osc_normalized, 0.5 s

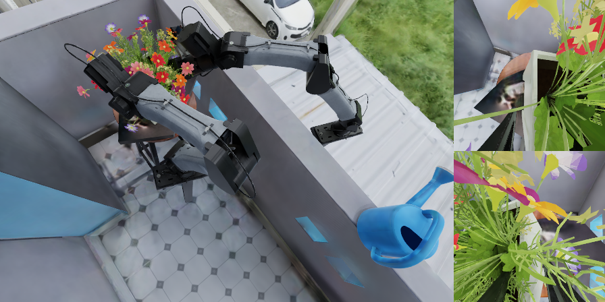R 295 281 143, 38 62 -69, 46 -77 -44, 43. L 223 413 152, 57 6 -82, 52 -80 30, 43. Camera -199 342 769, 28 -23 -93, -30 -94 15

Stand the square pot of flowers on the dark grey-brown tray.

[0.037, -0.039, 0.095, 0.011, -0.003, -0.003, 0.04, -0.019, 0.020, 0.074, -0.008, 0.013, 0.001, 0.05]
